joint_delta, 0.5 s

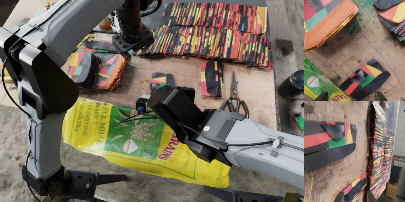R joints 60 94 54 -10 36 -49, 285 -16 125, 77 16 -62, 63 1 78, 29. L joints -26 133 134 -90 -4 -71, 404 122 146, 3 5 -100, 70 -71 -2, 60. Camera 60 0 576, 40 11 -91, 12 -99 -7

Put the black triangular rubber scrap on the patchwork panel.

done
